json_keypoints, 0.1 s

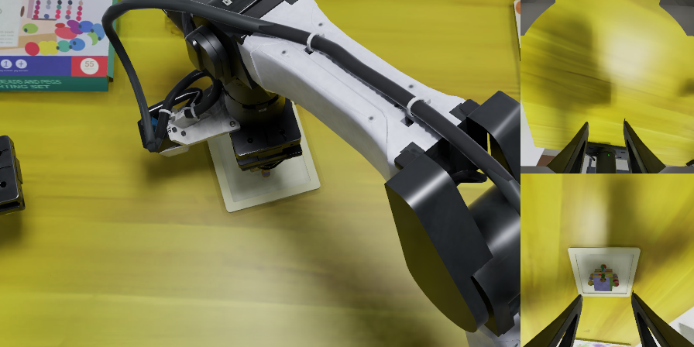R 301 13 57, -1 -1 -100, 96 28 -1, 63. L 217 283 76, -1 -1 -100, 25 -97 0, 45. Camera 1 0 853, 31 1 -95, 0 -100 -2
{"right": {"points": [301.6, 14.6, 176.7, 260.9, 2.0, 57.2, 340.3, 24.9, 56.2]}, "left": {"points": [218.7, 284.0, 195.7, 225.2, 251.8, 75.8, 208.9, 314.7, 75.7]}}

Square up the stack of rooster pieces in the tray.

{"done": true}
